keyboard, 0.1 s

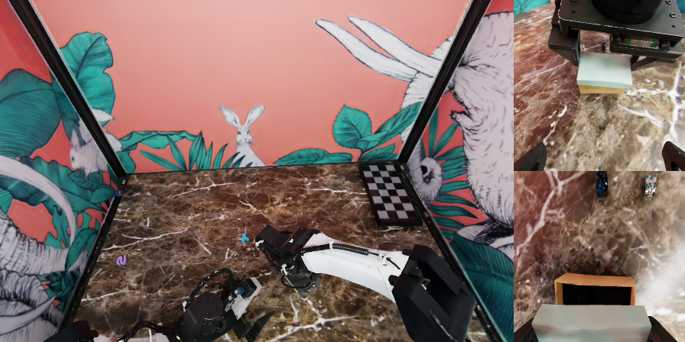R 90 746 321, 15 95 27, 59 14 -80, 79. L -20 729 247, 73 41 55, 60 0 -80, 94. Camera 804, -2 72 70, 100 3 0

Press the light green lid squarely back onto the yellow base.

R> x1
